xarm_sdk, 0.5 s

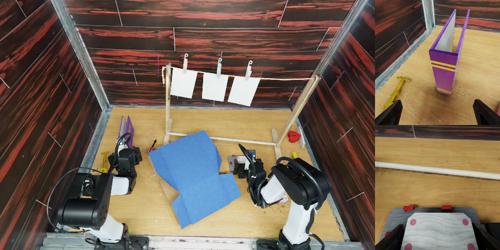R 374 -215 24, 90 4 -43, 4 -100 0, 88. L 376 367 87, 82 41 -41, 42 -91 -7, 91. Camera -101 53 893, 63 2 -78, 3 -100 0
right.set_servo_cartesian([374.5, -214.7, 23.8, -179.6, -64.6, 1.8])
right.set_gripper_position(823)
left.set_servo_cartesian([375.6, 366.5, 86.9, -169.8, -65.5, 15.5])
left.set_gripper_position(848)

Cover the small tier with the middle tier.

right.set_servo_cartesian([345.5, -216.4, 52.3, -187.6, -56.1, 15.8])
right.set_gripper_position(826)
left.set_servo_cartesian([375.6, 366.6, 87.0, -169.8, -65.5, 15.5])
left.set_gripper_position(850)
